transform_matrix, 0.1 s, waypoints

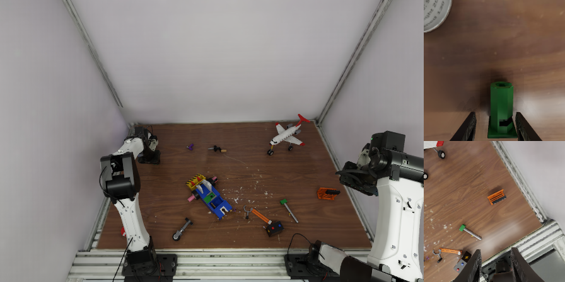R 199 -394 274, 32 -18 -93, -52 -85 -1, 37. L 463 378 21, 24 -2 -97, -9 -100 0, 46. Camera -110 37 879, 64 3 -77, 1 -100 -4
right matrix: 0.792 -0.521 0.318 0.199 -0.488 -0.853 -0.183 -0.394 0.366 -0.011 -0.930 0.274; gripper: 0.037
left matrix: 0.966 -0.089 0.241 0.463 -0.087 -0.996 -0.020 0.378 0.242 -0.001 -0.970 0.021; gripper: 0.046

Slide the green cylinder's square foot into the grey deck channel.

right matrix: 0.793 -0.524 0.312 0.199 -0.490 -0.852 -0.185 -0.394 0.362 -0.006 -0.932 0.274; gripper: 0.038
left matrix: 0.975 -0.082 0.207 0.459 -0.082 -0.997 -0.008 0.374 0.207 -0.009 -0.978 0.018
